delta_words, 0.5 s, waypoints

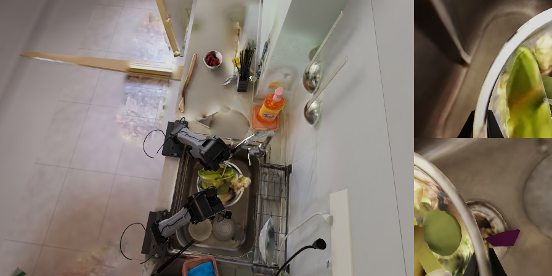R 51 1366 126, 43 87 24, -23 36 -90, 11. L 45 1359 354, 51 86 -1, 26 -16 -95, 13. Camera 1428, 0 94 35, 100 0 0

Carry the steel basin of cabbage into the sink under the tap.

R left 5 near 2 tipleft 1 open 45 L down 1 near 3 cw 1 open 43
